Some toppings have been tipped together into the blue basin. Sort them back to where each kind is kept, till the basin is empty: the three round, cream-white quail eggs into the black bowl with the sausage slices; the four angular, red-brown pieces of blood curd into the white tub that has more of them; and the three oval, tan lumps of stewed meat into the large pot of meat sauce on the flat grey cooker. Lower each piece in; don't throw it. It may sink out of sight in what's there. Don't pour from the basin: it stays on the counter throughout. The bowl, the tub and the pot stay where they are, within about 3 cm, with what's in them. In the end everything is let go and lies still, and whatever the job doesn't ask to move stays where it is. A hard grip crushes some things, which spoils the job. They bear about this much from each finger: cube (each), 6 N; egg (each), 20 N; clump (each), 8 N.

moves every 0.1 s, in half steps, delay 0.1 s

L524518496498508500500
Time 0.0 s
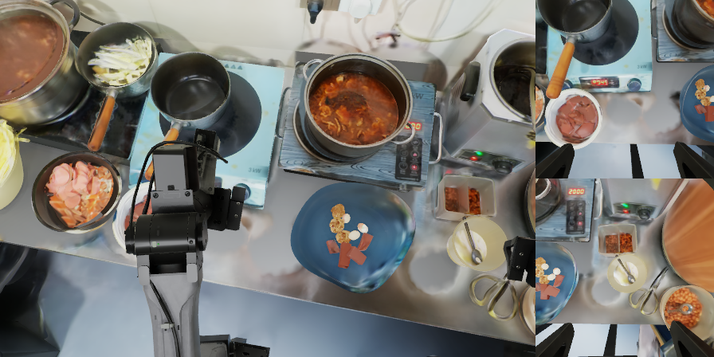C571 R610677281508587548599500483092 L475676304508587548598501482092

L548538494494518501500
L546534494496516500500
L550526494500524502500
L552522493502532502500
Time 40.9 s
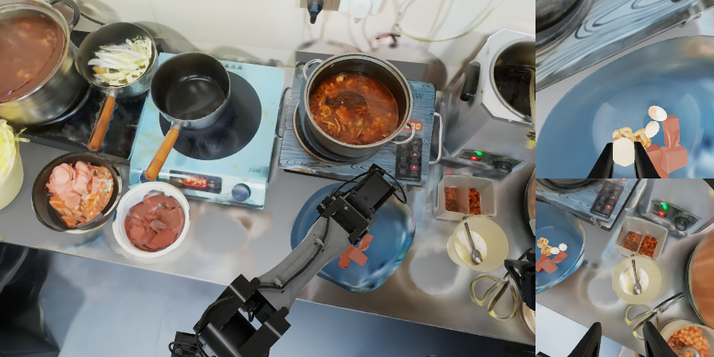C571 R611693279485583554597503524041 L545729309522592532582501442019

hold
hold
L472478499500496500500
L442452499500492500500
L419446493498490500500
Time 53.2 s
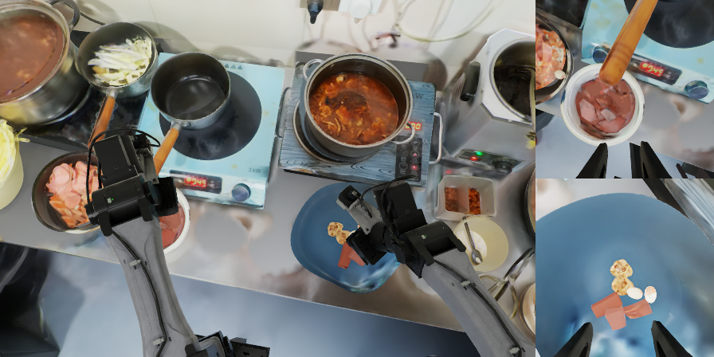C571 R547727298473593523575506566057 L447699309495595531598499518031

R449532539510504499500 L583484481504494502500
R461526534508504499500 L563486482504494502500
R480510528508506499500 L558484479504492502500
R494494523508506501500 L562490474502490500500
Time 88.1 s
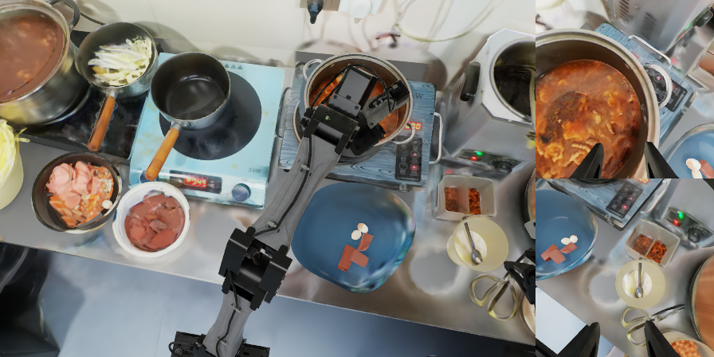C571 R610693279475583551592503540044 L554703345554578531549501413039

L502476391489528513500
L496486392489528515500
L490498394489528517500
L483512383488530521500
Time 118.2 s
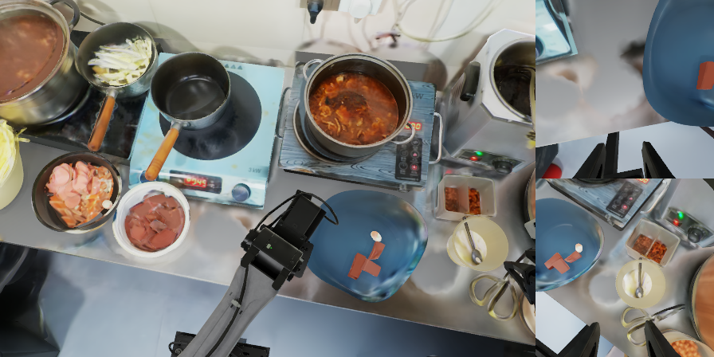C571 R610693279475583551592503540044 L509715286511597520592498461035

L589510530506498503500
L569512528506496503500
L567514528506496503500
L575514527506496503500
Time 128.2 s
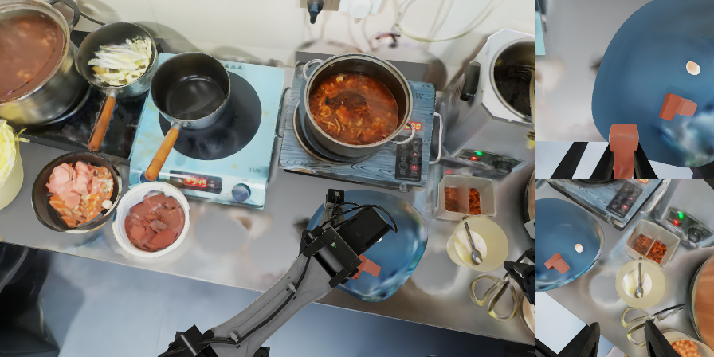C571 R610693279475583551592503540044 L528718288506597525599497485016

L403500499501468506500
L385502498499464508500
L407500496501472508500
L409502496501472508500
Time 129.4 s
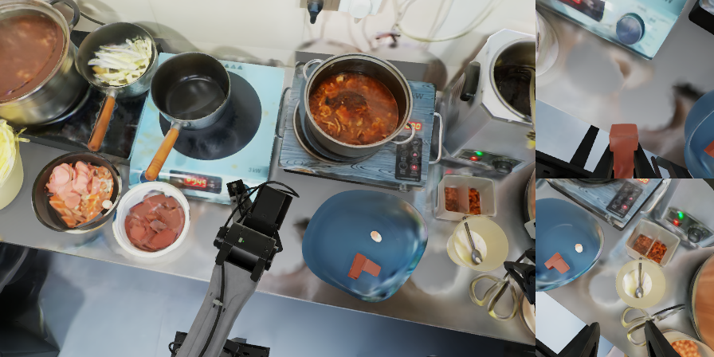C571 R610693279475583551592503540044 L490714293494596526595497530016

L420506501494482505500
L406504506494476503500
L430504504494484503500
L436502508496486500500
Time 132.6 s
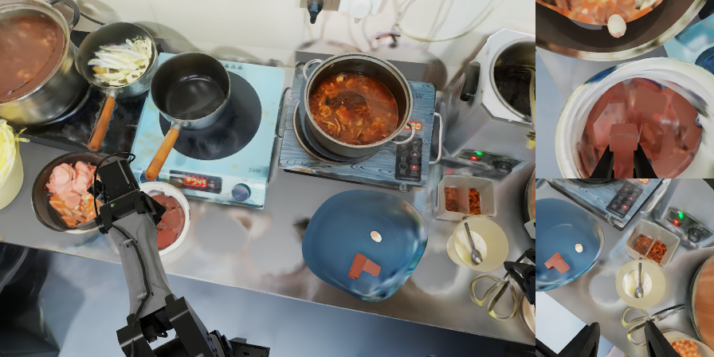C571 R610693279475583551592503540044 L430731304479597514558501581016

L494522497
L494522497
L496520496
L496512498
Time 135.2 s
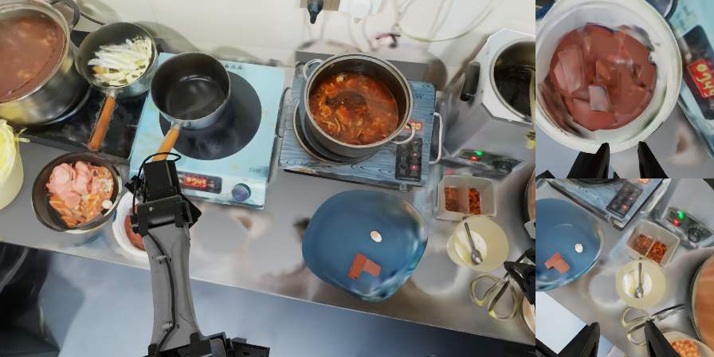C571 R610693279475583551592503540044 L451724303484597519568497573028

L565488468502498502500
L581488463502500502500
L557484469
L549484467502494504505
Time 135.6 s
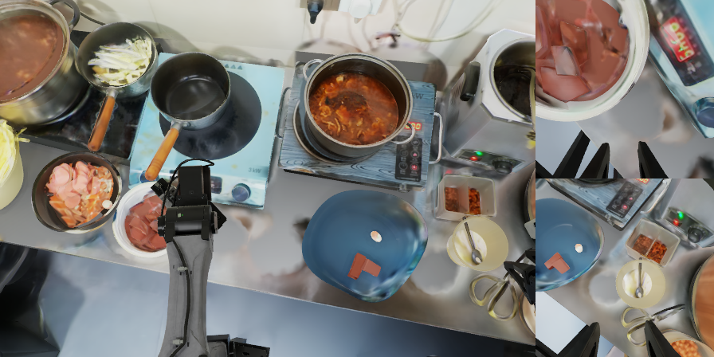C571 R610693279475583551592503540044 L464723300487597521572495569028

L553488467503494506505
L571488463501500506500
L547488468503496506500
L541486470503494506500
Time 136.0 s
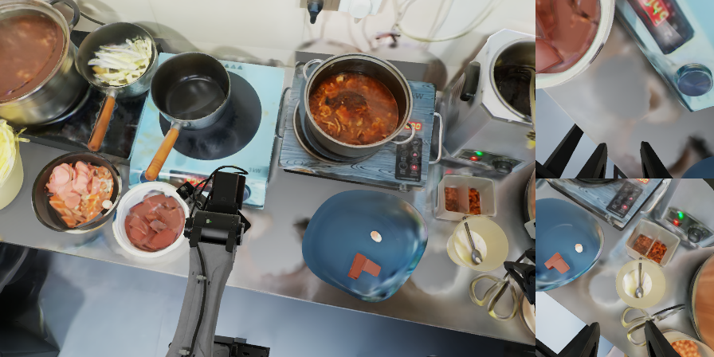C571 R610693279475583551592503540044 L476723298489597522575494566032

L547486470505494506500
L568486470505498506500
L544486474505496506500
L538486480505492506500
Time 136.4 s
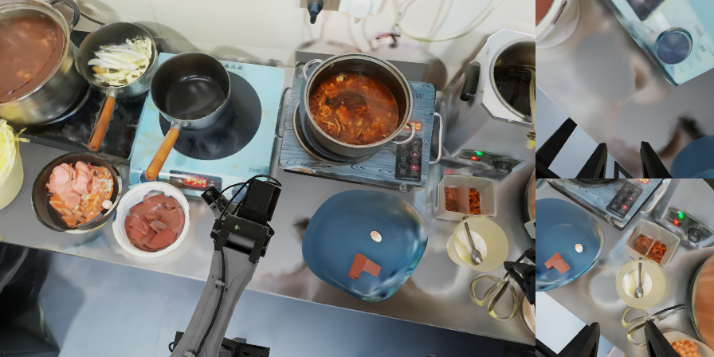C571 R610693279475583551592503540044 L488723295491597522578493562032

L545484486505494506500
L567484488507498505500
L548482496505496506500
L546482502507494505500
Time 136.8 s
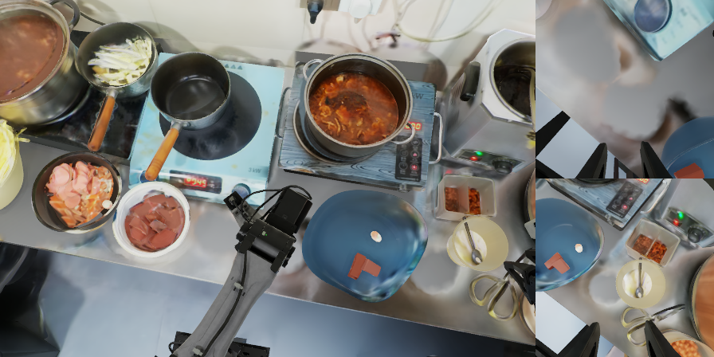C571 R610693279475583551592503540044 L499723292493597523580492560032

L553480505507496505500
L571480504509500505500
L548482502507498505500
L545482506509496505505
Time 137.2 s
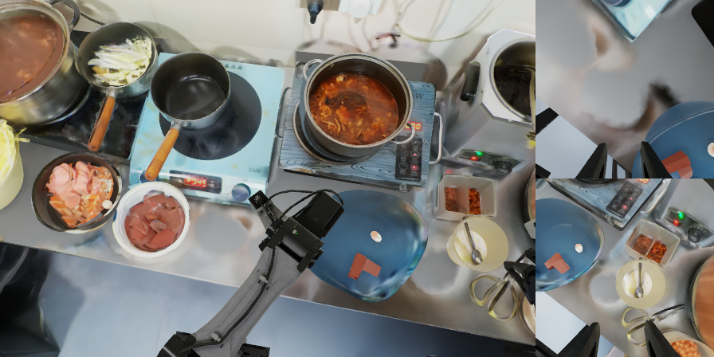C571 R610693279475583551592503540044 L510723292494597523581491557032

L553482511509496505505
L574480513509502505500
L551484509509500505500
L547484508509500505500
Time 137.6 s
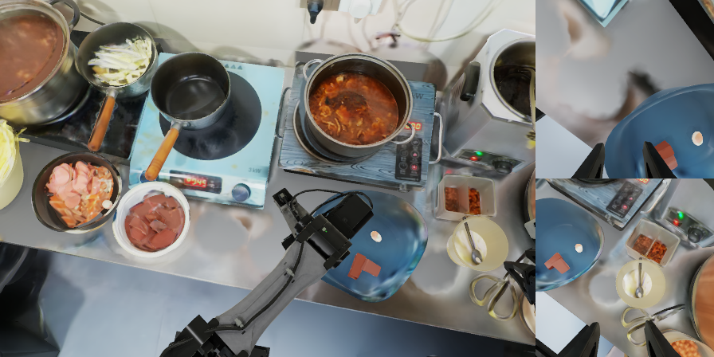C571 R610693279475583551592503540044 L520722293495597524583490555037

L553482511508500503500
L574480515508502503500
L551484509508500503500
L549486508507500505500
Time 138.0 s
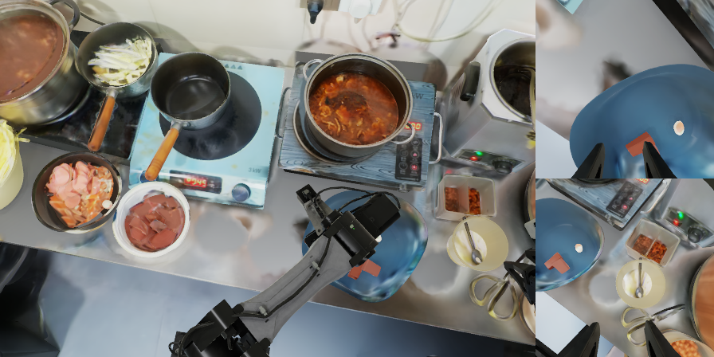C571 R610693279475583551592503540044 L533722295498597525585488552037

L553488507507502505500
L575486513509504505500
L549490506507502505500
L547498504507502505500
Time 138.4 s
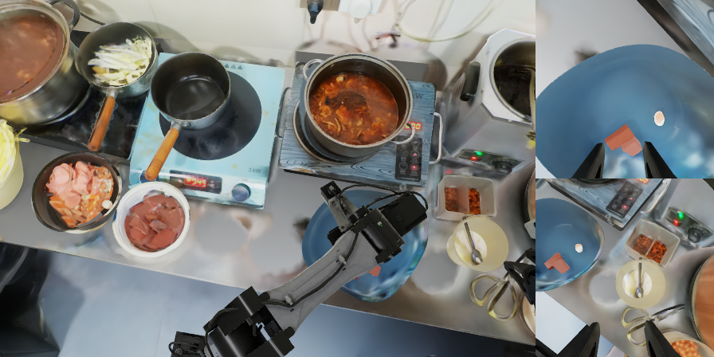C571 R610693279475583551592503540044 L544722297500596526586487549037

L547502504507502505500
L561506507509502505500
L551506503509502505500
L536508503509500505500
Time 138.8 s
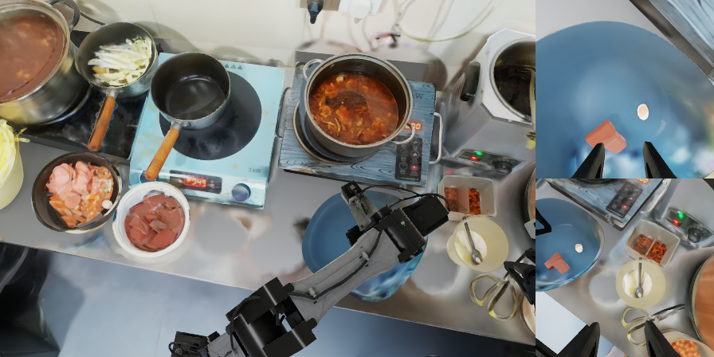C571 R610693279475583551592503540044 L554725297501597526588487545037

L527508506509496505500
L527508508508496503500
L525508508508496503500
L523506506510496503500
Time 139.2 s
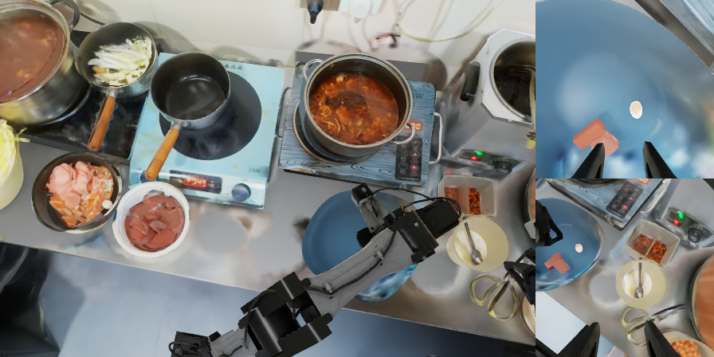C571 R610693279475583551592503540044 L558729297499597525589489545037

L523500508510496501500
L523498508512496499500
L523498510512496499500
L523500510510496499500
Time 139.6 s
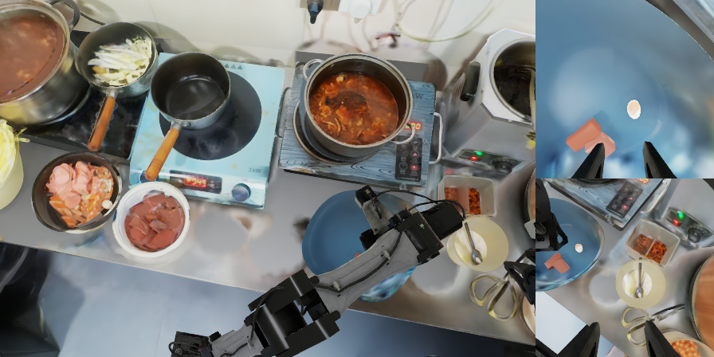C571 R610693279475583551592503540044 L560731296499597525589489545037

L521500510510498501500
L517496509510498501500
L513490507510498499500
L511486507512498499500
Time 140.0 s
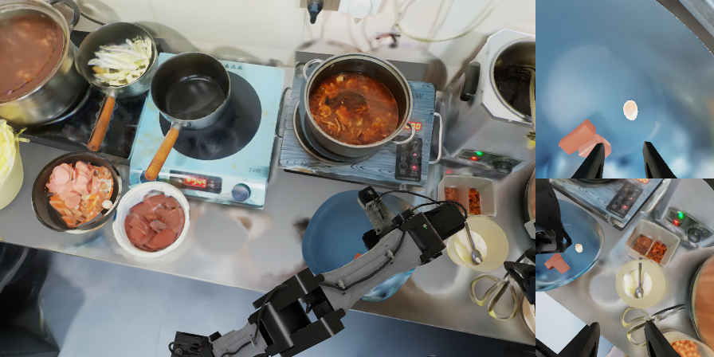C571 R610693279475583551592503540044 L561733297498597525589490545037

L511486509512498499500
L509486507510496501500
L509488507508498499500
L505492506506498499500
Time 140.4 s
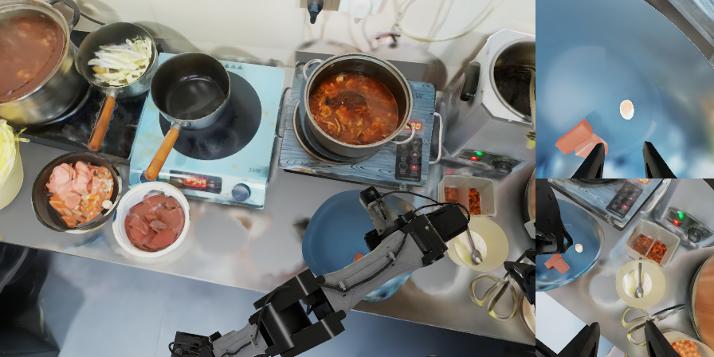C571 R610693279475583551592503540044 L562732297499596527588488545037

L496502502
L496504500
L496504498
L498504498
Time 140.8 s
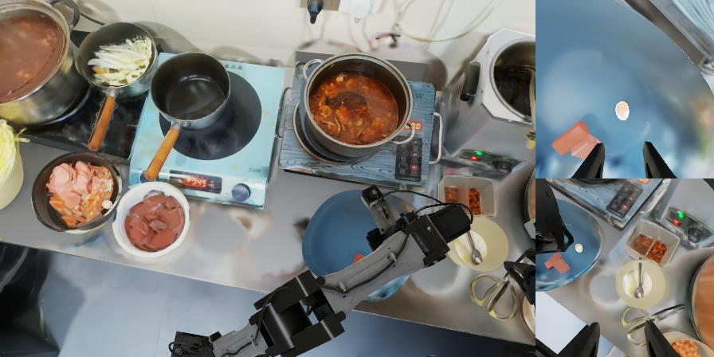C571 R610693279475583551592503540044 L563730298499595530588486546037

L498504498
L498504496
L498504496
L498504498
L498504498
L498504498
L498530500
L498556502
L503572506
L509574511
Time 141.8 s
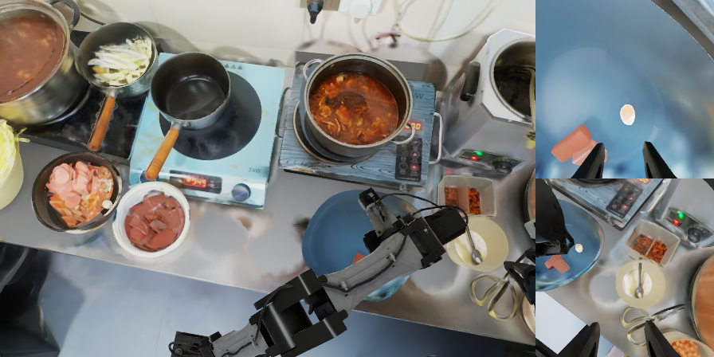C571 R610693279475583551592503540044 L562736297497596529588489546037

L515564515
L516554517
L516540517
L512534517
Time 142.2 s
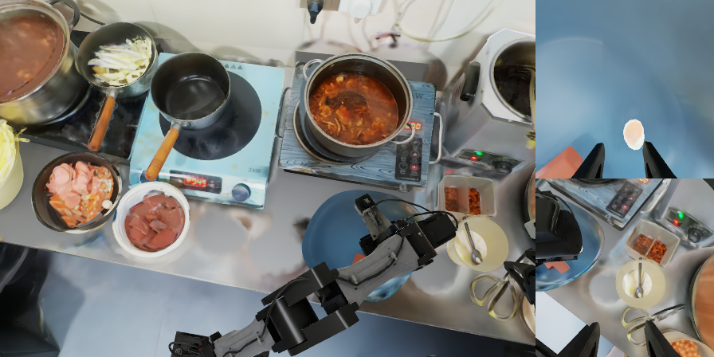C571 R610693279475583551592503540044 L562747298497596529588489546037

L507522513502500498495
L503512512500500498495
L501504510500500500495
L499502508500500500495
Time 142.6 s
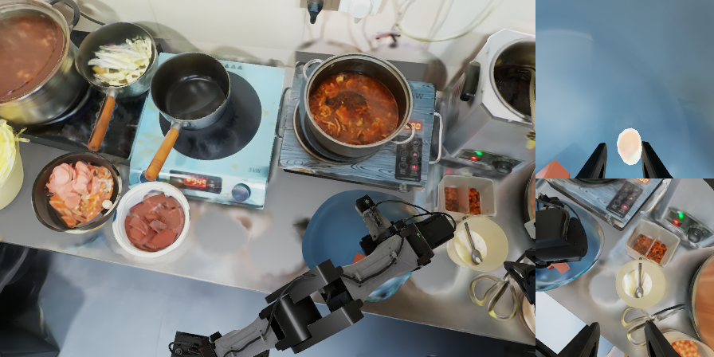C571 R610693279475583551592503540044 L564750298498595530588488546032

L499502506500500500495
L499502508500500500495
L499502506500500500495
L500502504500500500495
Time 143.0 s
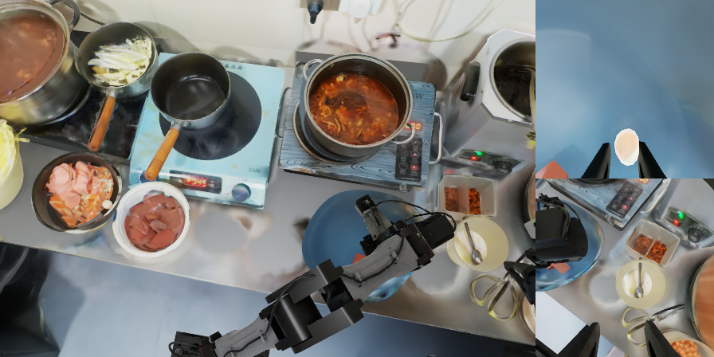C571 R610693279475583551592503540044 L564750298498595530588487546025

L500502504500500500495
L500500504500500500495
L500500504500500500495
L500500504500500500495
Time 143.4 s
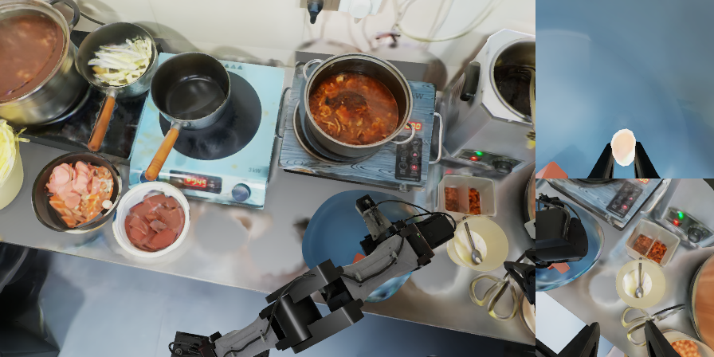C571 R610693279475583551592503540044 L564750298498595530588487545018

L500500504500500500495
hold
hold
L498482500500500500508
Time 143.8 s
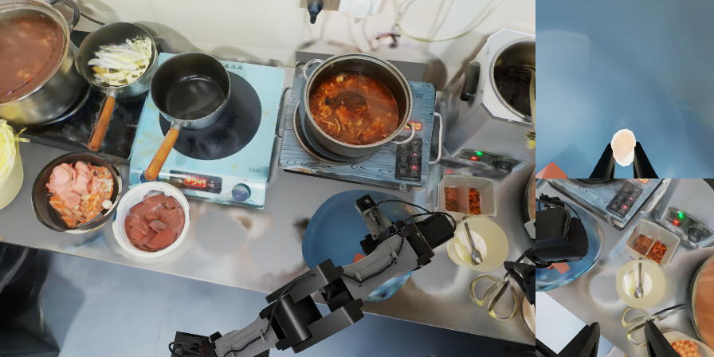C571 R610693279475583551592503540044 L564750299498595530588487545017

L498464496
L495434490
L491408485
L486384479
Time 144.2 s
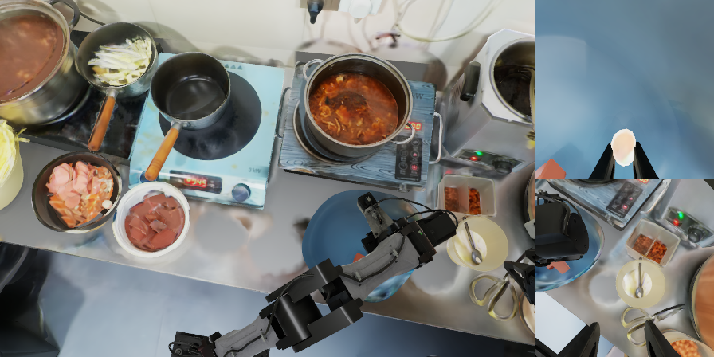C571 R610693279475583551592503540044 L565748299498595530588487545017

L482364474
L482380474
L482406476
L478438476
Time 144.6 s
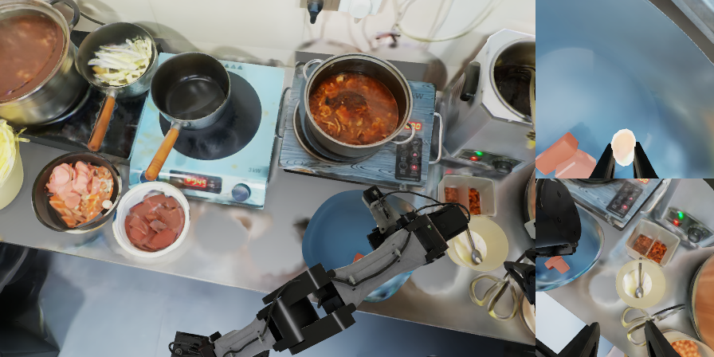C571 R610693279475583551592503540044 L565736299498595530588488546017

L482454480
L486454481
L490454483
L493456487
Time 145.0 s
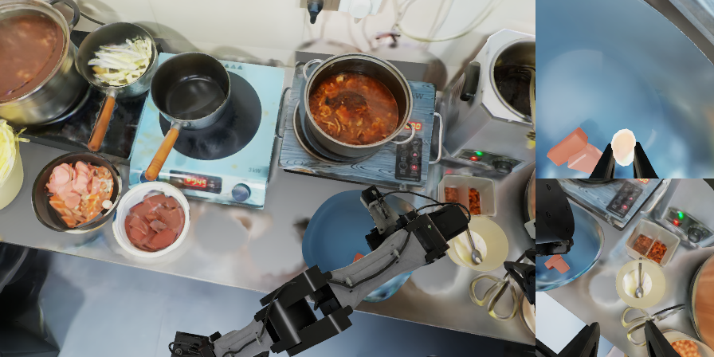C571 R610693279475583551592503540044 L563735298496596529588490546017

L499466490
L501482492
L503498494
L504504498
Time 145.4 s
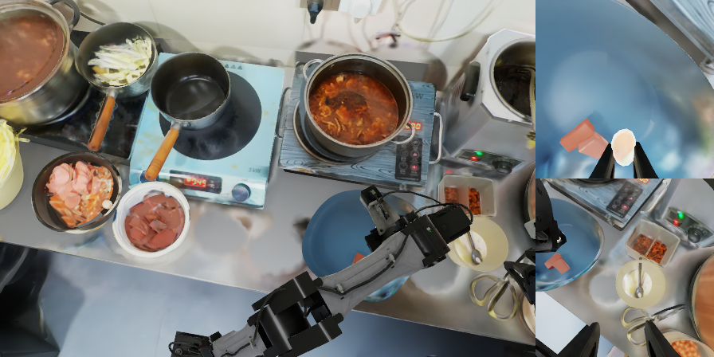C571 R610693279475583551592503540044 L562729297498595530588488545017

L502504502
L502504502
L502504502
L502504502
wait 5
L472478503500496500500
L442452503500494500500
L416444502500490502500
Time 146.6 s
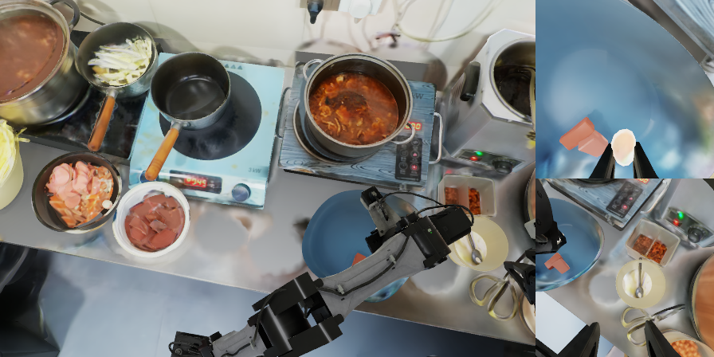C571 R610693279475583551592503540044 L562729296498595530588488546017

L393444498500488504500
L385458496499486506500
L411482494497490508500
L413492492497490510500
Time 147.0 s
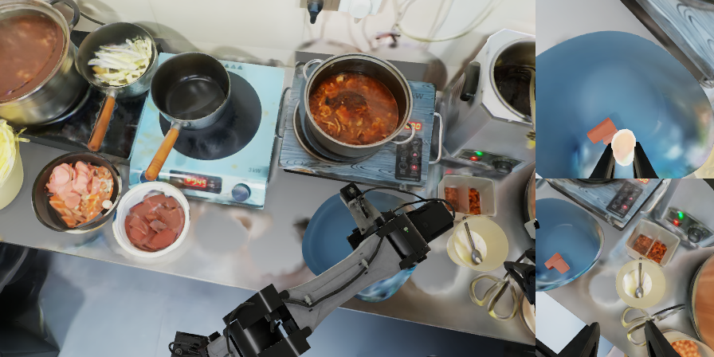C571 R610693279475583551592503540044 L550719296498595531585485550017

L409496490497490508500
L393494490497488508500
L411488494499490506500
L415488494501492506500
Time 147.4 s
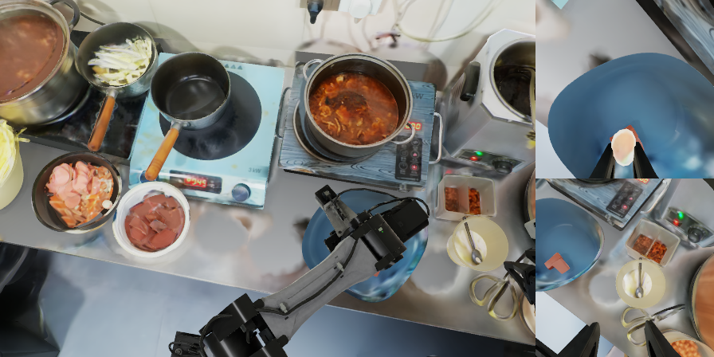C571 R610693279475583551592503540044 L538718295495595530582487556017

L411494488499494508500
L394498485497492510500
L413496492499494508500
L413494490499494508500
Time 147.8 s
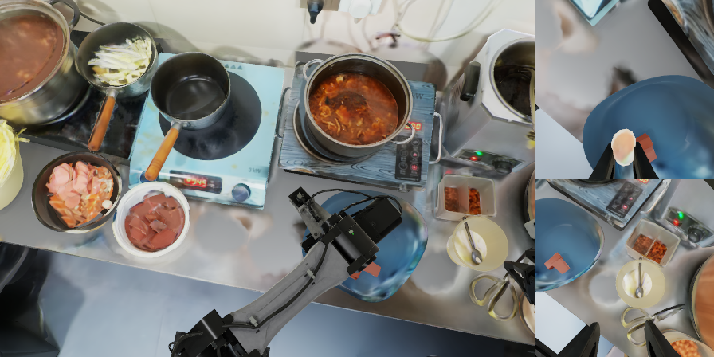C571 R610693279475583551592503540044 L526716294493595530579487560017

L409498488497494508500
L394500483495492510500
L414500486497496508500
L416500483495498509500
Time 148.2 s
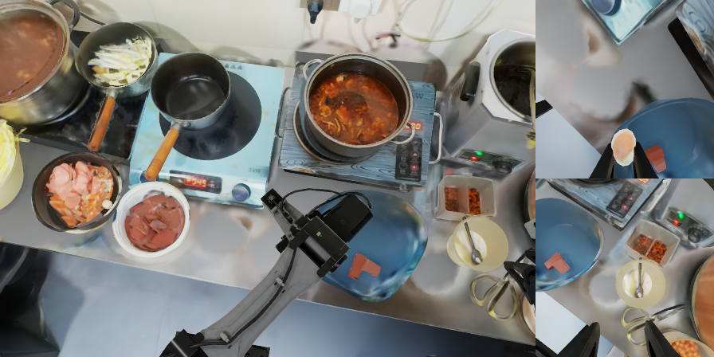C571 R610693279475583551592503540044 L514714294490595530575487565017

L412502484495496510500
L396502481495494510500
L418502481495496509500
L418500483495498509500
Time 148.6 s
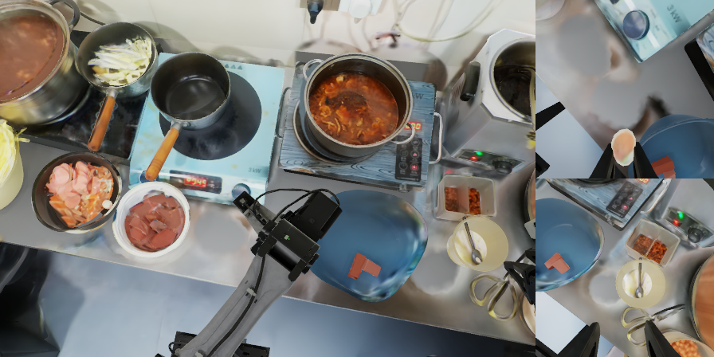C571 R610693279475583551592503540044 L502712293488595530571487569017

L415502490493498509500
L401504489491496511500
L423504487493500509500
L427504491493502507500
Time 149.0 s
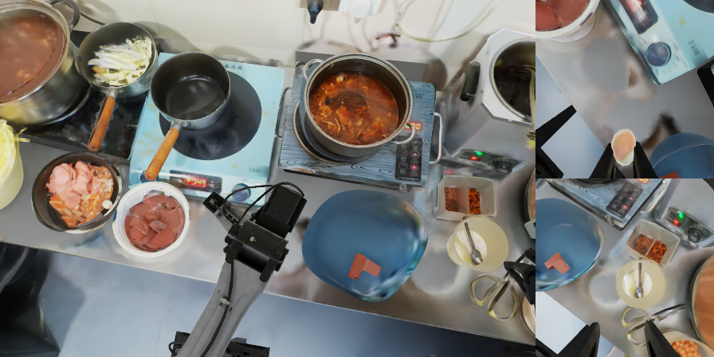C571 R610693279475583551592503540044 L489710293484594530567489573017

L423506497491500507500
L408504502490496505500
L436506500492502503500
L442502507494504501500
